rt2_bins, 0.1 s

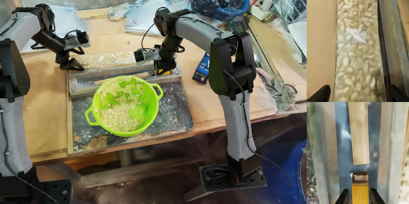R 418 -105 48, -3 25 -97, 100 10 -1, 30. L 480 193 54, 0 -58 -81, -100 -3 2, 81. Camera -95 0 736, 47 -9 -88, -10 -99 5

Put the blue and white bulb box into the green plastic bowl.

0 128 123 137 129 126 115 175 128 128 128 128 128 128 30
